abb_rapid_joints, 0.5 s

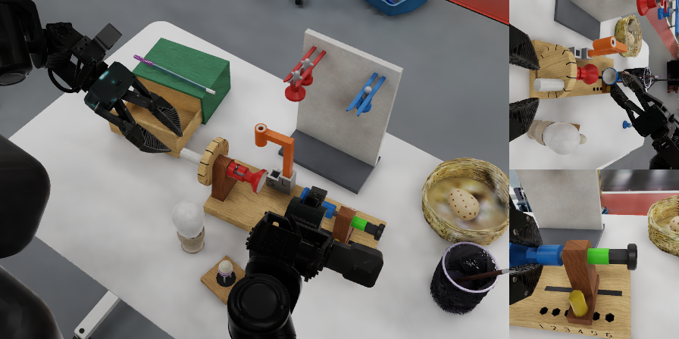R joints -16 -28 46 -112 -116 -38 -49, 524 -84 99, 72 21 -67, -66 -10 -74, 19. L joints -57 63 -79 -82 47 -7 -53, 468 184 137, 11 -84 -53, -99 -14 1, 35. Camera 18 -325 967, 47 34 -81, 59 -81 0
T_ROB_R: MoveAbsJ [-16.5,-28.2,45.6,-112.0,-116.3,-37.7,-49.1], vmax, fine, tool0;
T_ROB_R: g_MoveTo 18.6;
T_ROB_L: MoveAbsJ [-57.5,63.2,-79.4,-82.0,47.2,-7.2,-53.1], vmax, fine, tool0;
T_ROB_L: g_MoveTo 35.2;

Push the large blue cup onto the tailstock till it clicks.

T_ROB_R: MoveAbsJ [-16.0,-29.6,44.4,-112.4,-117.6,-37.0,-48.5], vmax, fine, tool0;
T_ROB_R: g_MoveTo 5.8;
T_ROB_L: g_MoveTo 36.0;
